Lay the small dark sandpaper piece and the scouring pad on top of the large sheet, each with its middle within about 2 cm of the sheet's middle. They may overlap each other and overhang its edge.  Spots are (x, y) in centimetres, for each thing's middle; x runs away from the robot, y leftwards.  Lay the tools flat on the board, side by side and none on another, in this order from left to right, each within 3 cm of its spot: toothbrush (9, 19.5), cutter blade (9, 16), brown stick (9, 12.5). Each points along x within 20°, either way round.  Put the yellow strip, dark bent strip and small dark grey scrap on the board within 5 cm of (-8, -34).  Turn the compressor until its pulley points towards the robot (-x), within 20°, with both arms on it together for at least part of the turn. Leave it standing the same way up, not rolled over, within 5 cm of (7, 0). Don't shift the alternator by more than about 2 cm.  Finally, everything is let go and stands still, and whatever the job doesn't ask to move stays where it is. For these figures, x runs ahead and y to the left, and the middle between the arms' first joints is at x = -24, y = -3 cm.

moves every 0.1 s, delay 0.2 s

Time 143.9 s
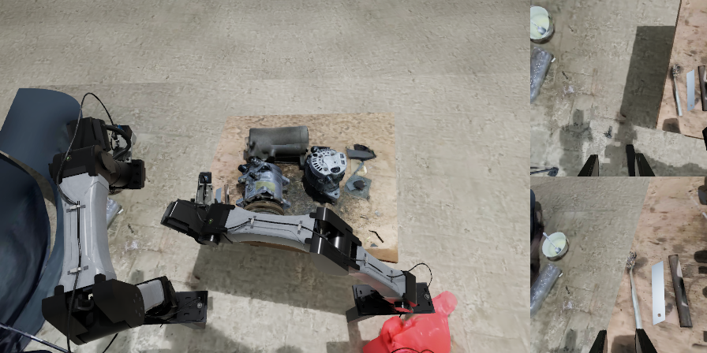C559 R450695344476564573597523512022 L414664347499589545600499504026

R500505500
R500505500
R500505500
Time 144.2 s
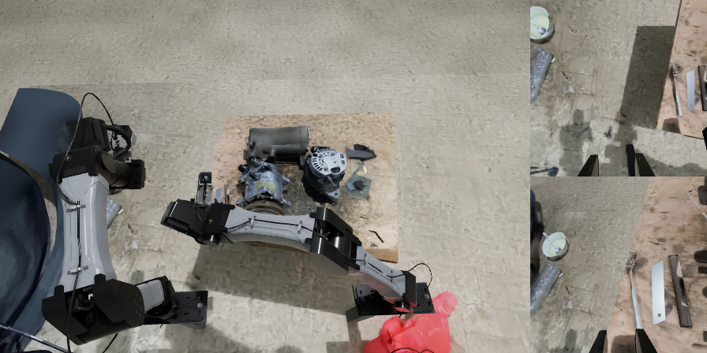C559 R450695344476564573597523512022 L414664347499589545600499504026

done
